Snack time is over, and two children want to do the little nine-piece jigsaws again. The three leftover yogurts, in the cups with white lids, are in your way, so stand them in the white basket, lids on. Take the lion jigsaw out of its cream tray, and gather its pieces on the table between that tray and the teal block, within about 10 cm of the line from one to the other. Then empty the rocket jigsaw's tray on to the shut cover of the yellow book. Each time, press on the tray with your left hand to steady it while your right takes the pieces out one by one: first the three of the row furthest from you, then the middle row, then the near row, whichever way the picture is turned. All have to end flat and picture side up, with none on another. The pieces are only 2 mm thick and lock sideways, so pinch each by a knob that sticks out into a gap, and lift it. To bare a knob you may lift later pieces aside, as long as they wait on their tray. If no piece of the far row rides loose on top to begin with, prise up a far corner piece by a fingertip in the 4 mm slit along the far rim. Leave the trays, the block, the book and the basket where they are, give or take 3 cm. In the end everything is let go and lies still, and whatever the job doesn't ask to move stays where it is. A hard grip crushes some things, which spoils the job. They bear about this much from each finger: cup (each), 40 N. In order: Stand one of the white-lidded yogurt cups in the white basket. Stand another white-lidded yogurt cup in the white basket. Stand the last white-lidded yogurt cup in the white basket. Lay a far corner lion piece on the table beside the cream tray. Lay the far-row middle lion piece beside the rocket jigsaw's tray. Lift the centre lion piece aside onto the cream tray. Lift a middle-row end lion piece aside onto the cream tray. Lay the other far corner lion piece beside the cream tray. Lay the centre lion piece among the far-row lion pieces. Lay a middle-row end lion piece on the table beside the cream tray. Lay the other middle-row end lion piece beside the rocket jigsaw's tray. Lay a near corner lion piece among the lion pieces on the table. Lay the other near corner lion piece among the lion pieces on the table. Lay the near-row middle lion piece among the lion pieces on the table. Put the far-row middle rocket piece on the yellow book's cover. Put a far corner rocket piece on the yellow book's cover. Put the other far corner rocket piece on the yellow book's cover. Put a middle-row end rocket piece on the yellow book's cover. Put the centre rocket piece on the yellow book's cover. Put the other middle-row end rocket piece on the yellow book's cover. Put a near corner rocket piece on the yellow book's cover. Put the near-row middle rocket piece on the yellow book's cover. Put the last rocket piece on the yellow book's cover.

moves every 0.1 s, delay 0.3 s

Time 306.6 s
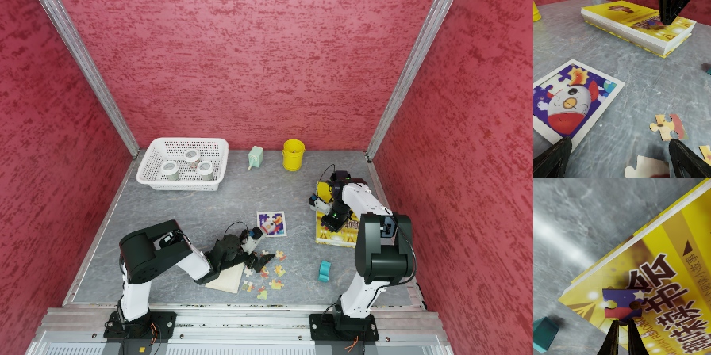C551 R562706354502600498568500574008 L502714342578540548555494417093

R501503499 L496510496497500503500
R501503499 L496510497497500502500
R501503498499500501514 L495510497497500503500
R501503498499500501511 L495510497497500503500
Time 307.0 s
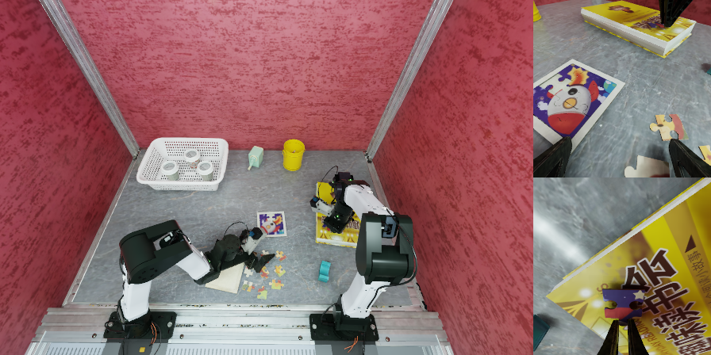C551 R563706355502600499565499576008 L502714342578540548555494417093

R500503498499500501506 L496510497497500502500
R500502499 L496510497497500502500
L496510497497500503500
L496510496497500503500
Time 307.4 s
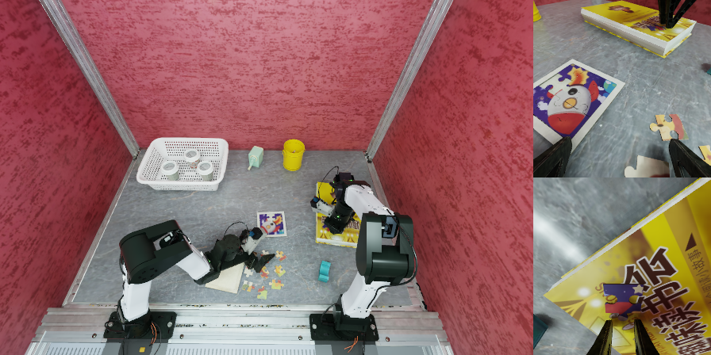C551 R563707355502600499565500576018 L502714342578540548555494417093

R498501499 L496510497497500502500
R498498499 L496510497497500503500
R499495500 L495510497497500503500
R499489500 L496510497497500502500
R499483500 L496510497497500502500
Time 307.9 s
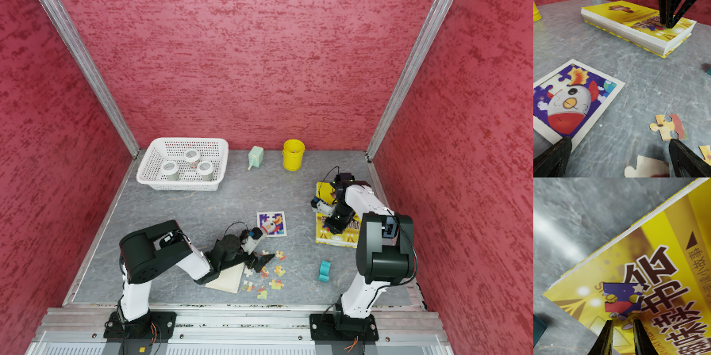C551 R563707355501600499565500576018 L502714342578540548555494417093

R499484501 L496510497497500503500
R500486502 L496510496497500503500
R499490500 L496510497497500503500
R500490501 L495510497497500503500
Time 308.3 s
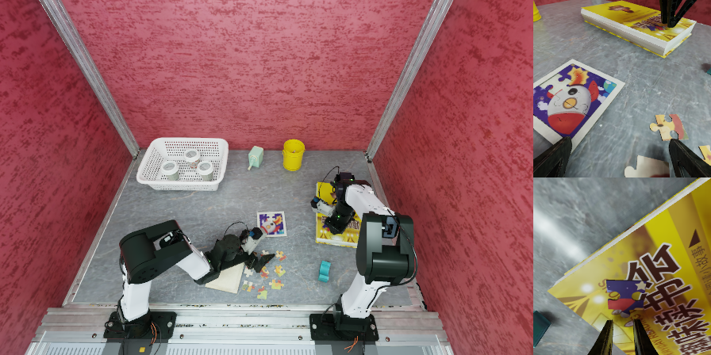C551 R563705355501600498565501576018 L502714342578540548555494417093

R500490502 L495510497497500502500
R500490502 L496510497497500503500
R500491502 L496510496497500503500
R500494501 L496510496497500503500
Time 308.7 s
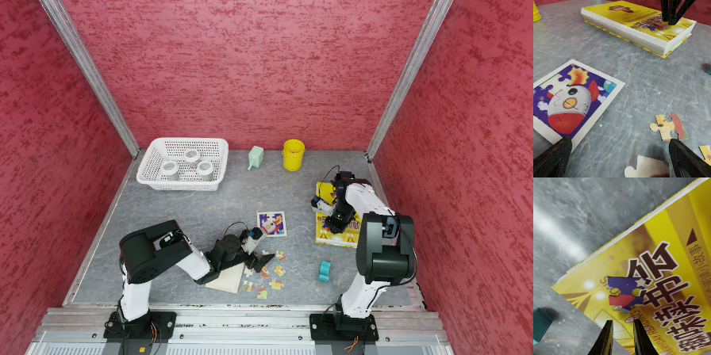C551 R563705354501600497565502576018 L502714342578540548555494417093

R500497501 L495510497497500503500
L495510497497500502500
L495510497497500503500
L496510497497500503500
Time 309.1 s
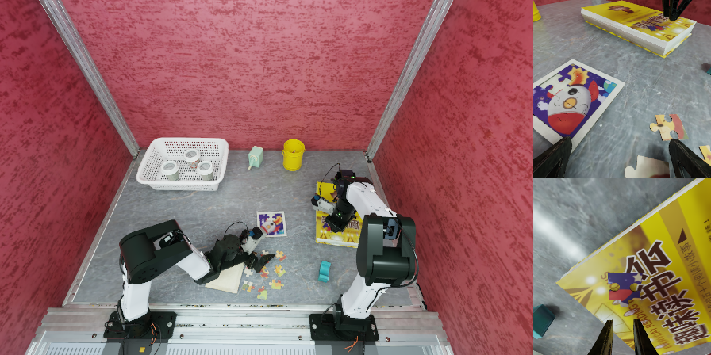C551 R563703355501600498565501576018 L502714342578540548555494417093

L496510496497500502500
R486501505500495500500 L496510497497500502500
R471501510500489500500 L496510497497500503500
R464501513500486500500 L496510497497500503500
R457505513498484500500 L496510497497500503500
R458509511497484500500 L496510497497500502500
R462510509496485499500 L496510497497500502500
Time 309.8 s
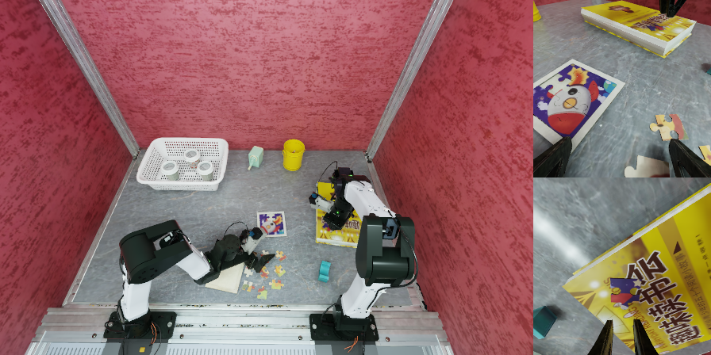C551 R557700358501600502559498581018 L502714342578540548555494417093

R460508510497484499500 L496510497497500503500
R459508511497483499500 L496510497497500503500
R461508510497484499500 L496510497497500503500
R460510509497483499500 L495510497497500503500
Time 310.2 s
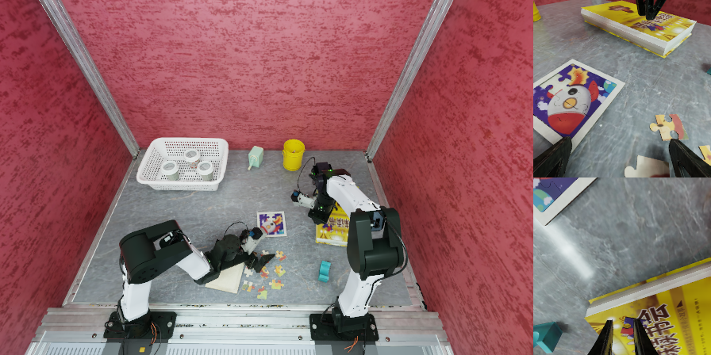C551 R545701362500600502545498589018 L502714342578540548555494417093

R460510508496483499500 L496510497497500502500
R462510508496483499500 L496510497497500503500
R460510508496483498500 L496510497497500503500
R460511507496482498500 L496510497497500502500
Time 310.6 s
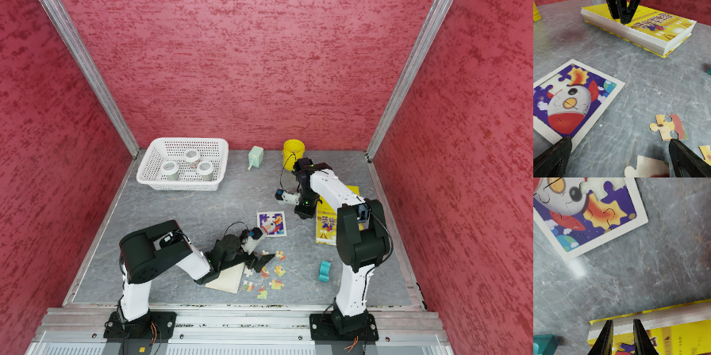C551 R532700367500600502530498596018 L502714342578540548555494417093

R461511506496483498500 L496510497497500503500
R464518505496484498500 L496510497497500502500
R469523503496486498500 L496510497497500502500
R474525502496487497500 L496510497497500503500
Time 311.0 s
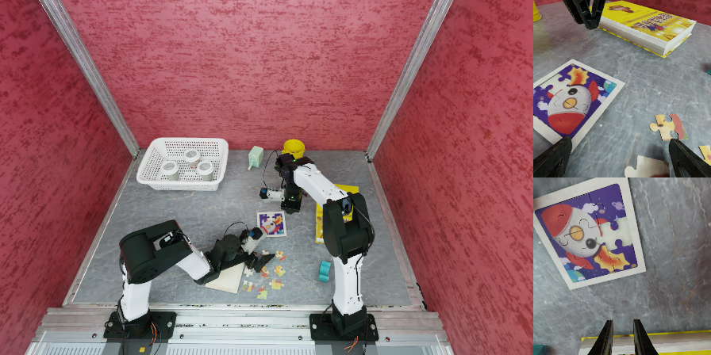C551 R519700373499600503513497599018 L502714342578540548555494417093

R477525501496489498500 L496510496497500503500
R484519499497492498500 L496510497497500503500
R488519497497494498500 L495510497497500502500
R489520496497495498500 L495510497497500502500
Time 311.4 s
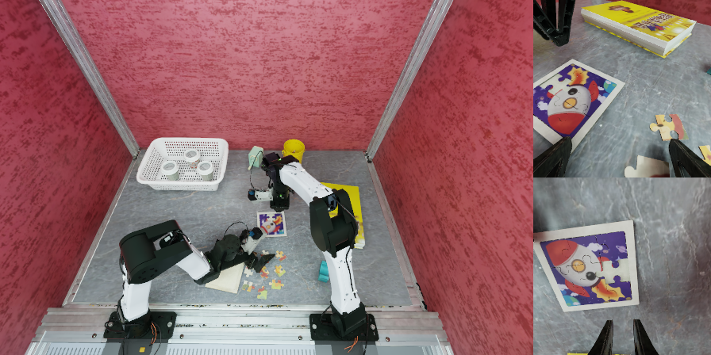C551 R510704375499600502500498600018 L502714342578540548555494417093

R489522496497496498500 L496510497497500503500
R489523496498496498500 L496510496497500503500
R489522497498497499500 L496510496497500502500
R489522498499497499500 L495510497497500503500
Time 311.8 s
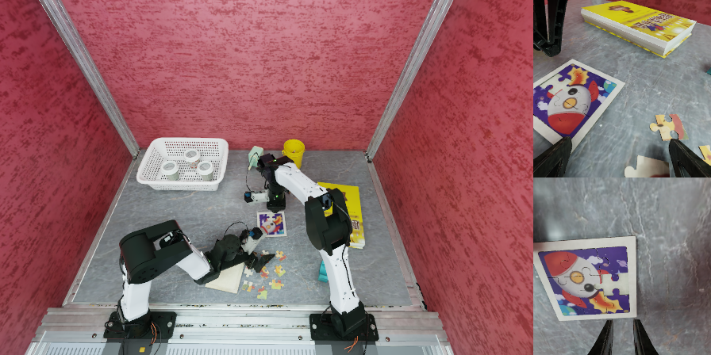C551 R508706375500600501496499600018 L502714342578540548555494417093

R489524497498497498500 L495510497497500502500
R490523497498497498500 L496510497497500503500
R492521496498497498500 L496510497497500503500
R494517497498498499500 L496510496497500502500
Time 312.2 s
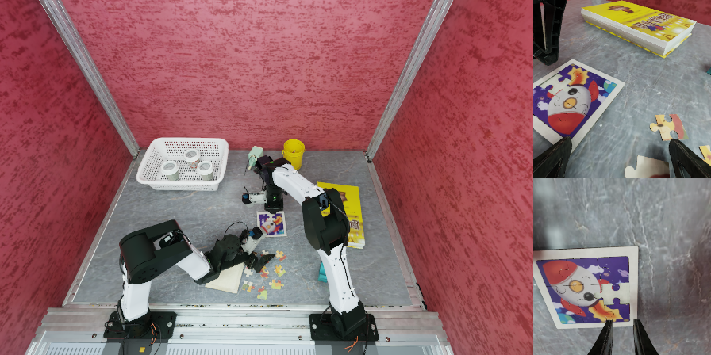C551 R506707375499600502495498600018 L502714342578540548555494417093

R496516498 L496510497497500503500
R496516497 L496510497497500502500
R496516497 L495510497497500503500
R497514497 L496510497497500503500
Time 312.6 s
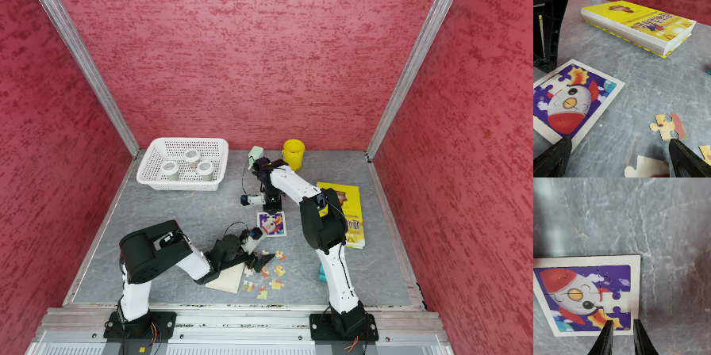C551 R505709375500600501494499600018 L502714342578540548555494417093

R498510496 L496510497497500502500
R499505497 L496510497497500502500
R500502498 L496510497497500502500
R501501499 L496510496497500503500
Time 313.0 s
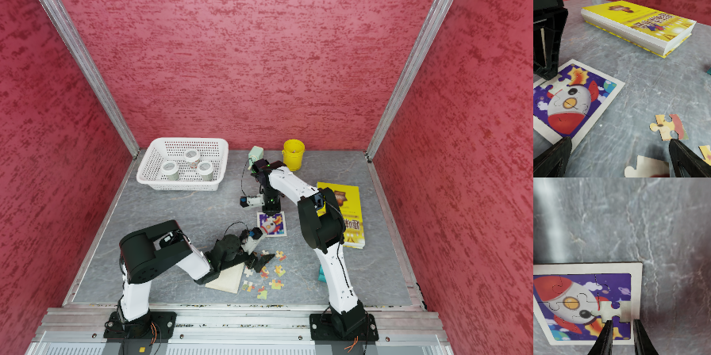C551 R504712375500600500493500600018 L502714342578540548555494417093

R501501499 L496510497497500502500
R501501499 L496510497497500503500
L495510497497500503500
R499506497499499499500 L496510497497500503500
R498511495498498498500 L496510497497500503500
R498513495497498498500 L496510497497500502500
R499512496497499498500 L496510497497500503500
R500506499 L496510497497500502500
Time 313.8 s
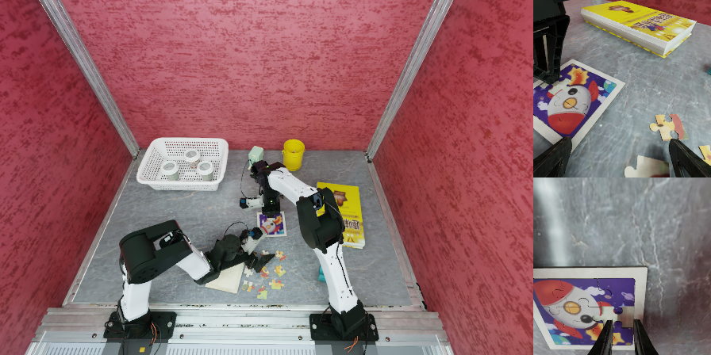C551 R504714374501600499492501600018 L502714342578540548555494417093

R500505499 L496510497497500503500
R500505499 L496510497497500503500
R500505499 L496510497497500502500
R501505499 L496510497497500502500
R500505499 L496510497497500502500
R500505499499500499495 L496510496497500503500
R501505499499500499495 L496510497497500502500
R501504500500500499492 L496510497497500502500
R500504501500500499493 L495510497497500502500
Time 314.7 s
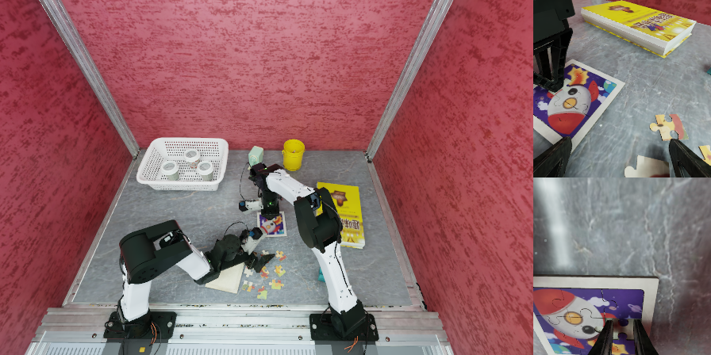C551 R504715373502600497491503600016 L502714342578540548555494417093

R500504501500500499495 L496510497497500502500
R500504501500500500495 L496510496497500502500
R500503501500500500495 L496510496497500502500
R500503501500500500495 L496509497497500502500
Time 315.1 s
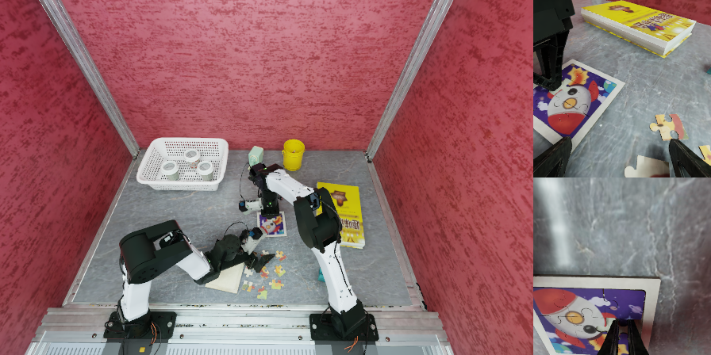C551 R504715373502600496491504600008 L502714342578540548555494417093

R500500501500500500505 L496509497497500502500
R500496501 L497509497497500502500
R500489501 L497509497497500502500
R500482501 L497509497497500502500
R500482501 L497509497497500502500
R500482501 L497509497497500502500
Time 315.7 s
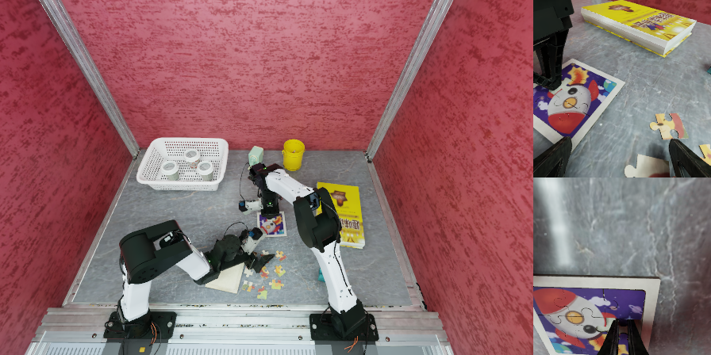C551 R504715373503600496491504599008 L502714342578541548555494417093

R500483501 L497509497497500502500
R500484501 L497509497497500502500
R500484502 L497509497497500502500
R500484502 L497509497497500502500
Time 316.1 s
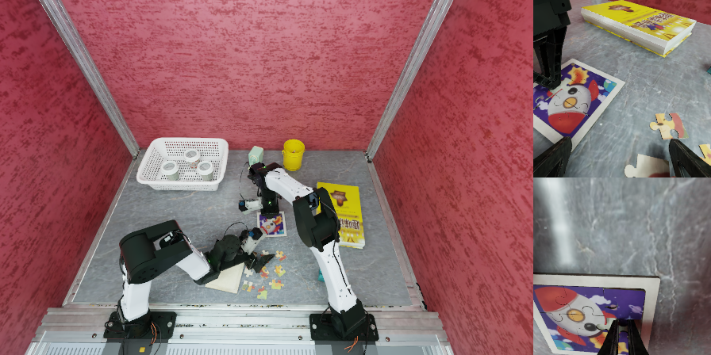C551 R504715373503600495491506599008 L502714342578541548555494417093

R499485502 L497509497497500502500
R499487502 L497509498497500502500
R500489502 L497509497496500502500
R499490502 L497509497497500502500
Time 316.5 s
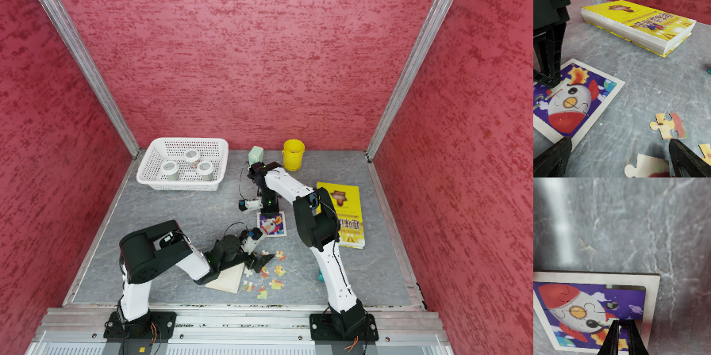C551 R504714373504600494491506599008 L502714342578540548555494417093

R499491502 L497509497496500502500
R499492502 L497509497496500502500
R500494502 L497509497496500502500
R500498501 L498509496497500502500
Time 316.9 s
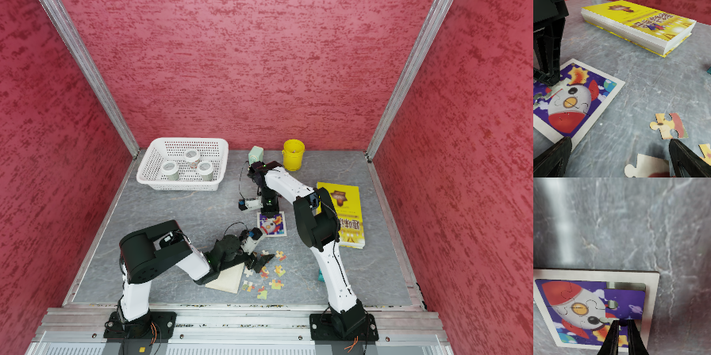C551 R504713373503600495491506599008 L502714342578540548555494417093

L498509497497500502500
L497510497496500502500
L497509498496500502500
L497510497496500502500
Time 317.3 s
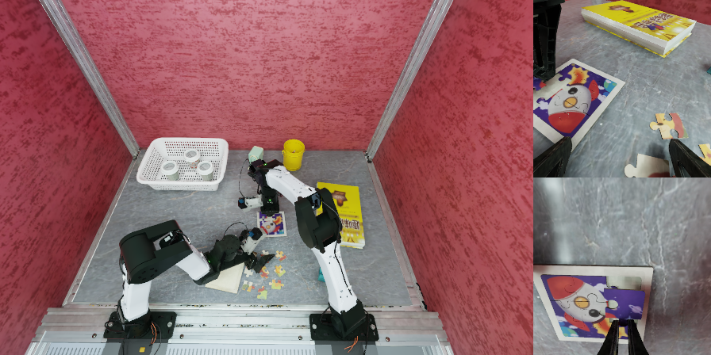C551 R503711373503600496491504599008 L502714342578540548555494417093

L497509497496500502500
L498510496497500502500
L497510497496500503500
R514489500 L497510497496500503500
R527476500 L497509498496500502500
R539477498501500500500 L497510497496500502500
R549483497 L497510497496500502500
R550495495 L498510496496501503500
R546503498 L498510496496501503500
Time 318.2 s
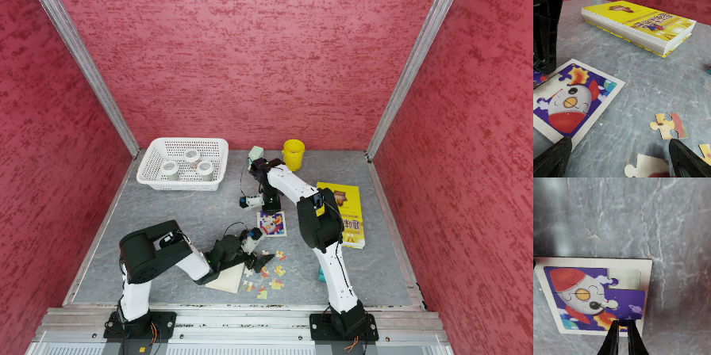C551 R508706374501600498490502600008 L502714342578540548555494417093

R544506499500499499500 L498510496496501502500
R542504501 L498510496496501503500
R543501502 L498510496496501503500
R544500503503498500500 L498510496496501502500
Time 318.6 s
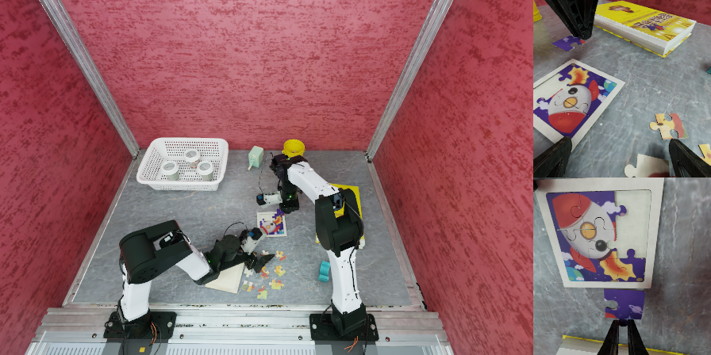C551 R524704372502600496492505600008 L502714342578540548555494417093

R544501501 L498510496496501503500
R545501500 L498510496496501503500
R545502501 L498510496496501502500
R544502500501498499500 L498510496496501502500
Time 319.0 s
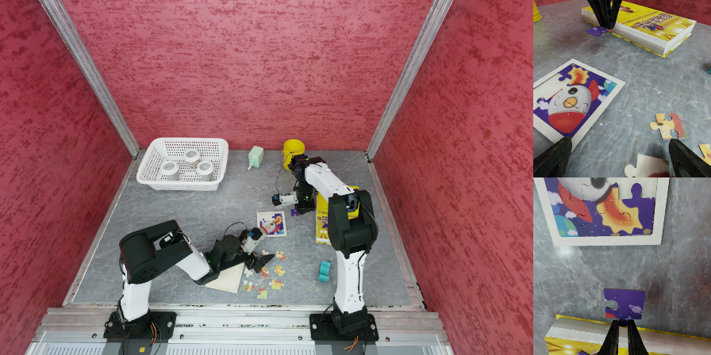C551 R538704372501600497494503600008 L502714342578540548555494417093

R545503499 L498510496496501503500
R542503498 L498510496496501503500
R538502498501498499500 L498509496496501502500
R530502498 L498510495496501503500
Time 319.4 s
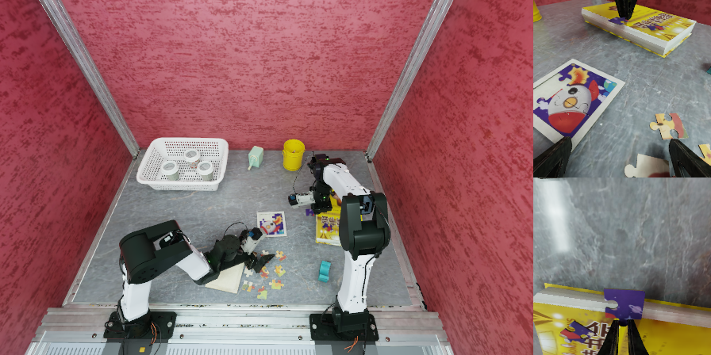C551 R552704373501600498494502600008 L502714342578540549555494417093

R523507498 L498510496496501502500
R517511498 L498510496496501502500
R513513498 L498510496496501503500
R509510498 L498510496496501503500
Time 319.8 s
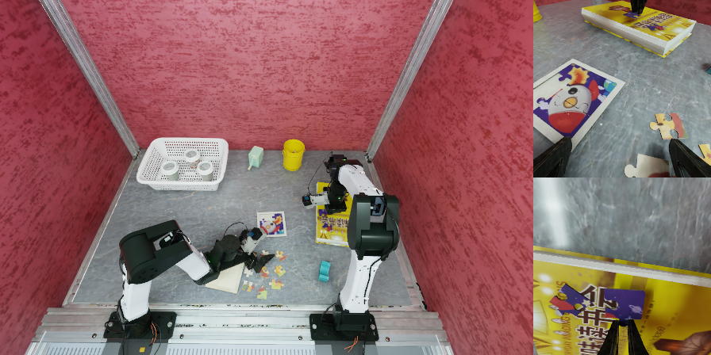C551 R562704373501600499494501600008 L502714342578540549555494417093

R506507499 L498510496496501502500
R505507498 L498510496496501503500
R504506498 L498510496496501503500
R504506497499501499514 L498510496496501502500
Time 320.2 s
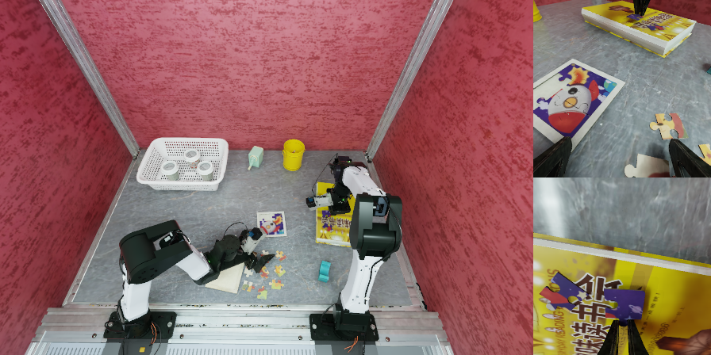C551 R565705373501600500492500600008 L502714342578540549555494417093

R504506497498501500511 L498510496496501502500
R504506497498501499507 L498510496496501503500
R503504498 L498510495496501503500
R501504498 L498510496496501502500
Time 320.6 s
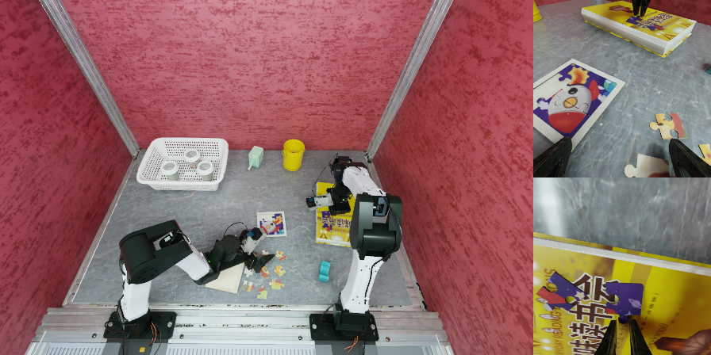C551 R565706373501600500492500600019 L502714342578540549555494417093

R501504499 L498510496496501502500
R501500499 L498510496496501503500
R500497499 L498510496496501503500
R500491499 L498510496496501502500
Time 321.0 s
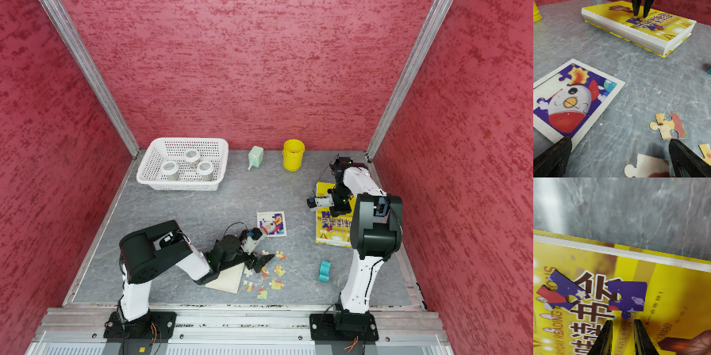C551 R566706372501600500492501600019 L502714342578540549555494417093

R500485499 L498510496496501502500
R500485500 L498510496496501503500
R500487501 L498510496496501503500
R500491500 L498510496496501503500
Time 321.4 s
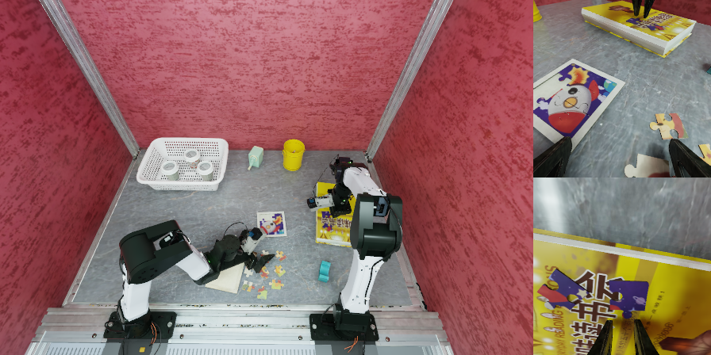C551 R566706372501600499492501600019 L502714342578540549555494417093

R500493500 L498510495496501503500
R500493501 L498510496496501502500
R500494501 L498510496496501502500
R500496500 L498510496496501503500
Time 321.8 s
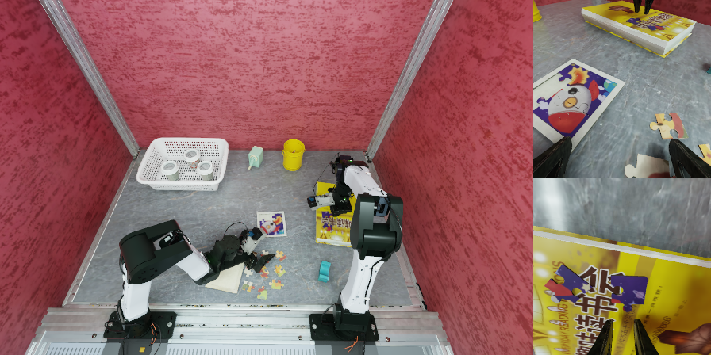C551 R566704372501600498492502600019 L502714342578540549555494417093

R500498500 L498510496496501503500
L498510496496501503500
R500498501 L498510496496501502500
L498510496496501502500
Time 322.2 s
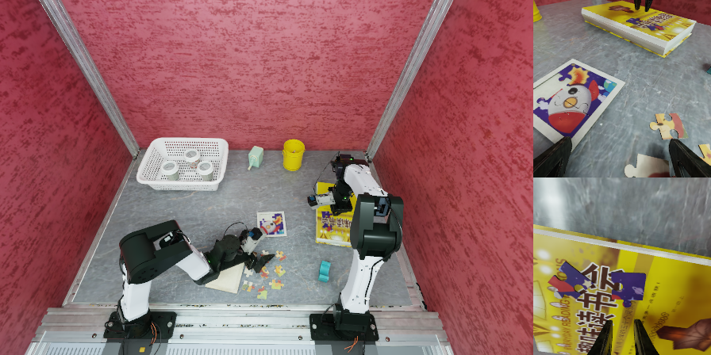C551 R566703372502600498492502600019 L502714342578540549555494417093

L498510496496501502500
L498510496496501503500
R485499501 L498510496496501503500
R470499502501499501500 L498510496496501502500
R458499502 L498510496496501503500
R464499502 L498510496496501503500
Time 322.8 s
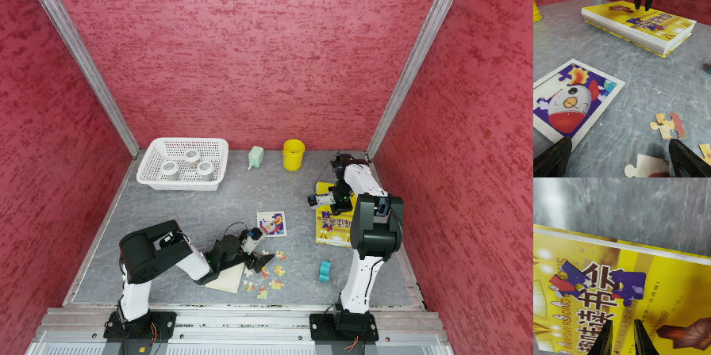C551 R566703372502600498493502600019 L502714342578540549555494417093

R464499502 L498510496496501503500
R463499503 L498510496496501503500
R456499504 L498510496496501502500
R464501502 L498510496496501502500
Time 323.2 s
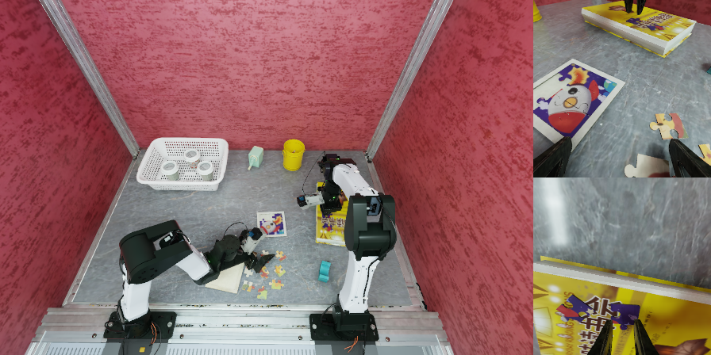C551 R554703372502600498490502599019 L502714342578540549555494417093

R464505500499501501500 L498510496496501503500
R464509499497501501500 L498510496496501503500
R457510500497501501500 L498510496496501502500
R465510500 L498510496496501502500
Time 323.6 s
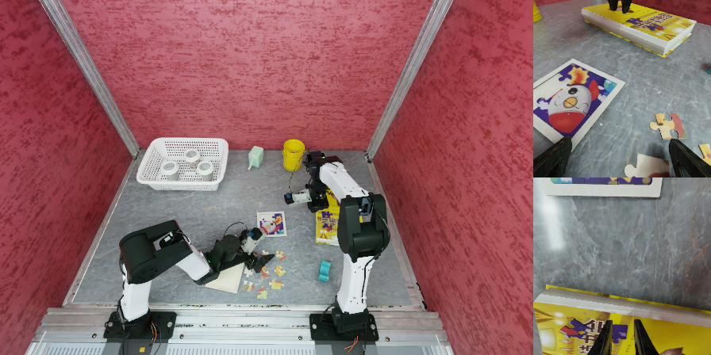C551 R543700374501600502489498599019 L502714342578540549555494417093

R464510499497501500500 L498510496496501503500
R464510499497502500500 L498510496496501503500
R456510501497501500500 L498510496496501502500
R465511498497501500500 L498510496496501502500
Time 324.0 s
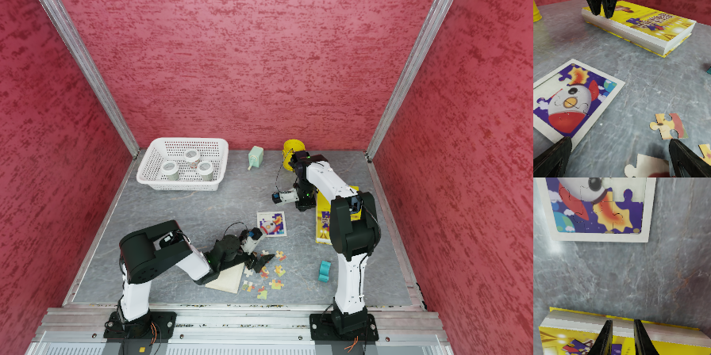C551 R532700374501600502488498599019 L502714342578540549555494417093

R467517497496501500500 L498510496496501503500
R472522497496502500500 L498510496496501503500
R470524499497501500500 L498510496496501503500
R470524499 L498510496496501502500
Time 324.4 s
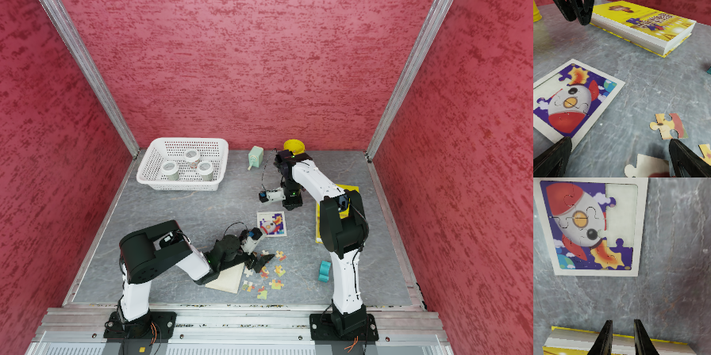C551 R520700375501600503487498599019 L502714342578540549555494417093

R475518500 L498510496496501502500
R481518502 L498510495496501502500
R485519502 L498510496496501503500
R486521501 L498510496496501503500
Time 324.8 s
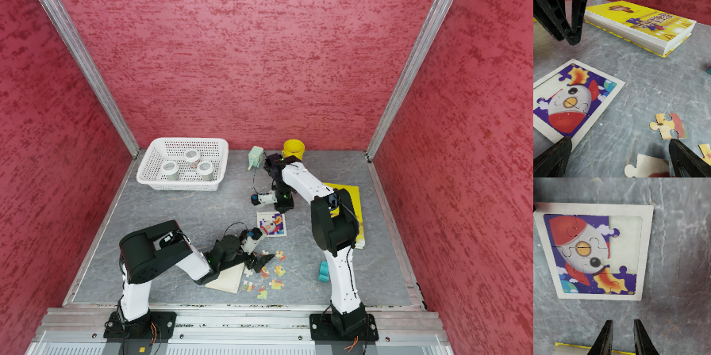C551 R513704374502600500488500599019 L502714342578540549555494417093

R485522500 L498510496496501503500
R486523499 L498510496496501503500
R488523498 L498510496496501502500
R488523498 L498510496496501503500
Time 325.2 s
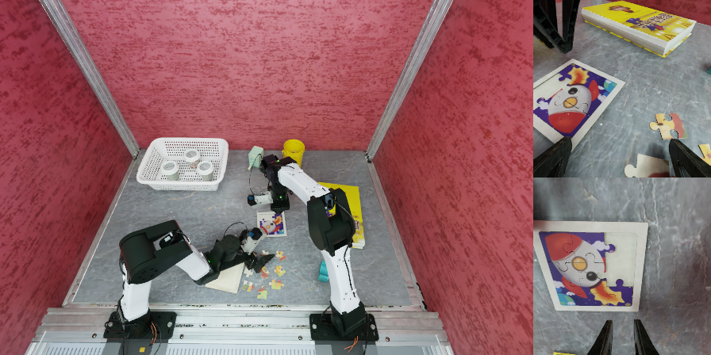C551 R511706375501600501489499599019 L502714342578540549555494417093

R489523497 L498510496496501503500
R491522496 L498510496496501503500
R493520496 L498510496496501502500
R495519496 L498510496496501503500
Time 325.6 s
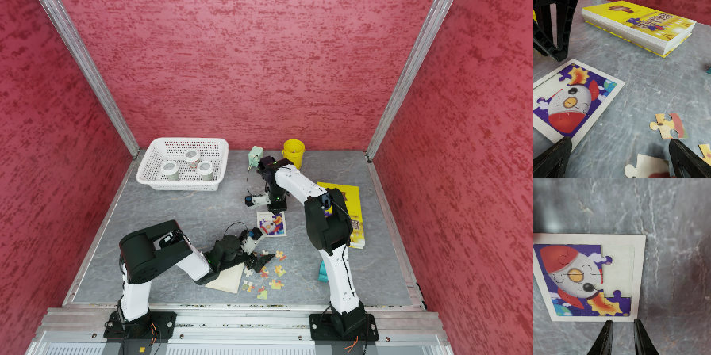C551 R509708375500600502489498599019 L502714342578540549555494417093

R495519496497500499500 L498510496496501502500
R495519495497500499500 L498510496496501502500
R495518495497499499500 L498510496496501503500
R496515496 L498510496496501503500
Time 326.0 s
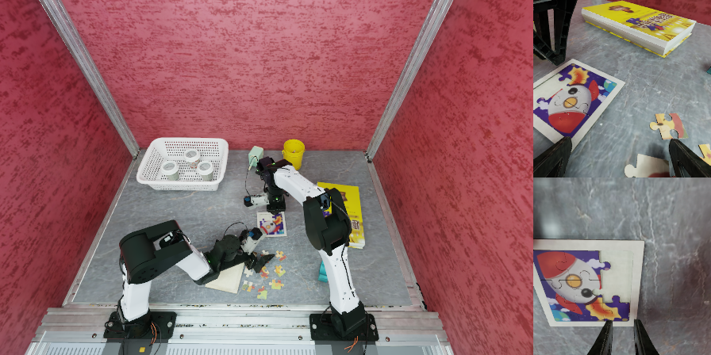C551 R508708375500600502489498599019 L502714342578540549555494417093

R497509498 L498510496496501502500
R499503500 L498510496496501503500
L498510496496501502500
L498510496496501503500
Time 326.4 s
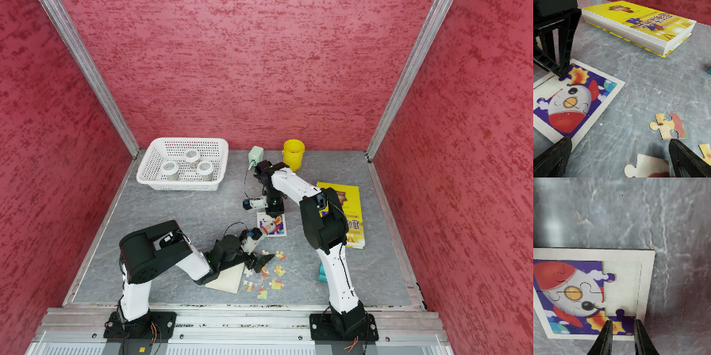C551 R507713374502600500488500599019 L502714342578540549555494417093

L498510496496501503500
L498510496496501502500
R498503497499500500500 L498510496496501502500
R497508495498499499500 L498510496496501502500
R497510495497499499500 L498510495496501503500
R498511496497499499500 L498510496496501503500
R499509497 L498510496496501503500
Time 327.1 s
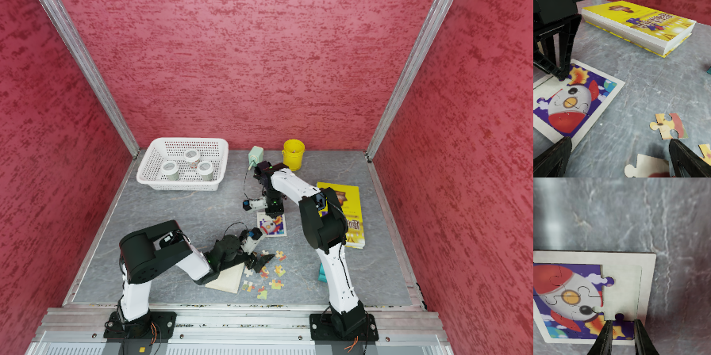C551 R507713374502600500488501599019 L502714342578540549555494417093

R499505498 L498510496496500503500
R499505498 L498510496496501502500
R500505499 L498510496496500502500
R500505499 L497510497496500503500
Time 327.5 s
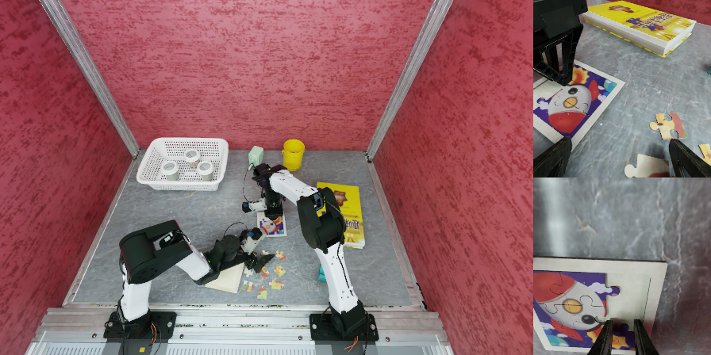C551 R507715373503600498488502599019 L502714342578540549555494417093

R500505498 L498510496496501503500
R500504499498500500495 L497510497496500503500
R499504499499500500495 L497510497496500503500
R499504499499500500492 L497510496496500503500
R500503501500500500493 L497510497496500502500
R500503500500500500495 L497510497496500502500
R501503499499500499495 L497510497496500503500
R501503499499500499495 L498510496496500503500
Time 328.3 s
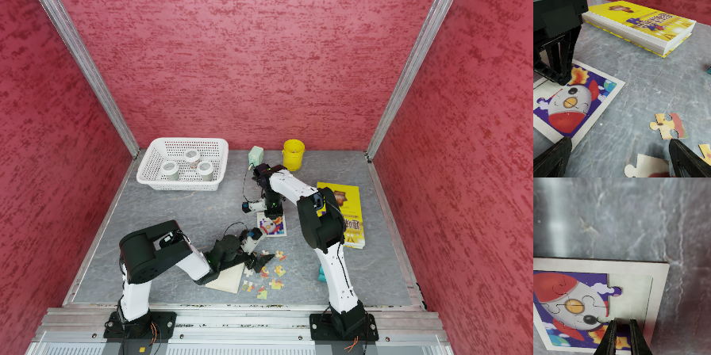C551 R506715373502600498488502599008 L502714342578540548555494417093

R500502499499500499495 L497510496496500502500
R500499500499500499505 L497510497496500502500
R500496500 L497510498496500503500
R500488500 L497510497496500502500
R500481500 L497510497496500502500
R500481500 L497510497496500502500
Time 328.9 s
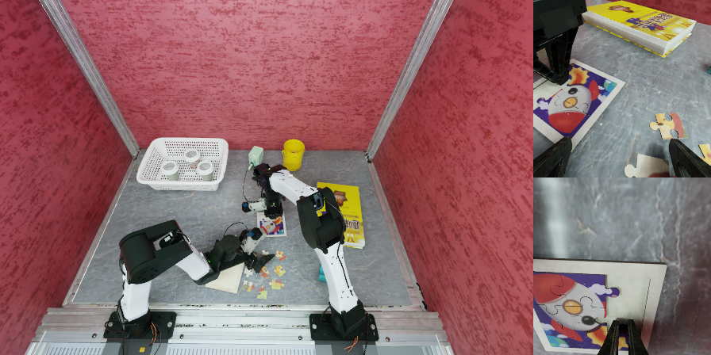C551 R506715373502600497488503599008 L502714342578540548555494417093

R500482500 L497510496496500503500
R500482500 L498510496496500502500
R500483500 L498510497496500502500
R500483500 L497510497496500502500
